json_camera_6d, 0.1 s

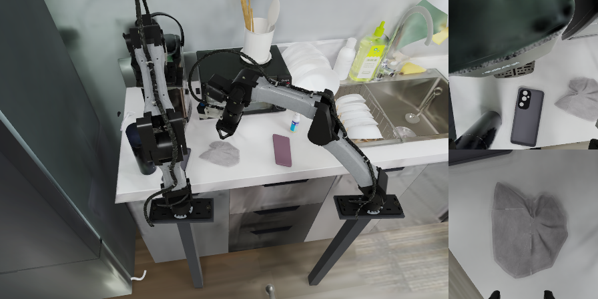R 0 -57 1045, -23 54 81, 34 -74 58, 32. L -189 -198 931, -1 24 97, 100 -1 1, 93. Camera 902, 0 -64 -77
{"right": {"position": [0.000, -0.057, 1.045], "rotation": [-0.910, -0.414, 0.016, 0.345, -0.735, 0.583], "gripper": 0.032}, "left": {"position": [-0.189, -0.198, 0.931], "rotation": [-0.011, -0.971, 0.239, 1.000, -0.010, 0.008], "gripper": 0.093}}

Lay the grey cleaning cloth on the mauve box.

{"right": {"position": [0.002, -0.050, 1.045], "rotation": [-0.922, -0.386, 0.022, 0.320, -0.730, 0.604], "gripper": 0.032}, "left": {"position": [-0.189, -0.198, 0.931], "rotation": [-0.011, -0.971, 0.239, 1.000, -0.010, 0.008], "gripper": 0.093}}
